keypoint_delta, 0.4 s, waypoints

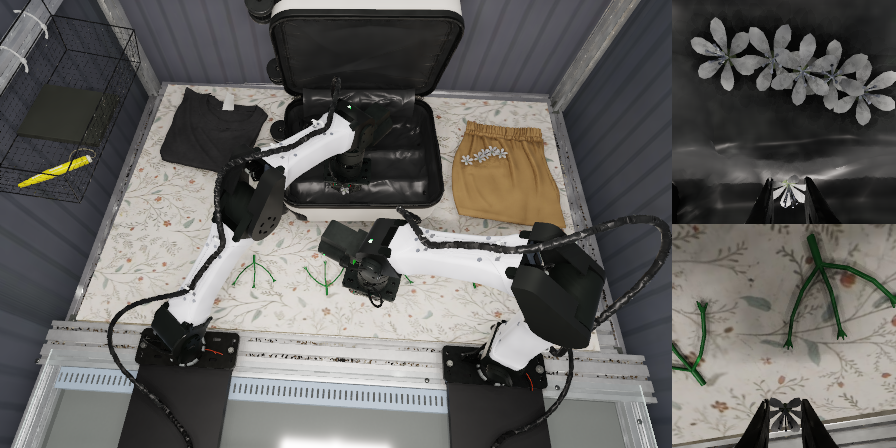R 70 803 274, 0 100 8, 95 2 -31, 22. L 23 815 529, -5 100 7, 100 5 -7, 22. Camera 862, 0 88 47, 100 0 0

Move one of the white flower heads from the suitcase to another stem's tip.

R499509501513501499504498502 L500500500496500500505500499
